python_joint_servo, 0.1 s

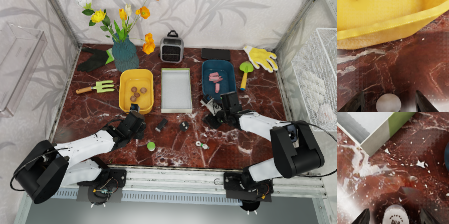R joints 22 86 35 -7 -15 -22, 295 -155 23, 40 41 -82, 72 -70 0, 59. L joints -39 68 22 -13 -17 -27, 230 184 27, 58 -8 -81, -13 -99 0, 57. Camera -130 27 891, 45 1 -89, 3 -100 1
right.servo_j([0.390, 1.507, 0.608, -0.114, -0.263, -0.384])
right.gripper.move(0.059)
left.servo_j([-0.685, 1.179, 0.380, -0.229, -0.304, -0.467])
left.gripper.move(0.057)

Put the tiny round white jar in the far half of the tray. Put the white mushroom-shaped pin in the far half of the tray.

right.servo_j([0.385, 1.507, 0.581, -0.089, -0.258, -0.371])
right.gripper.move(0.058)
left.servo_j([-0.679, 1.191, 0.352, -0.199, -0.283, -0.450])
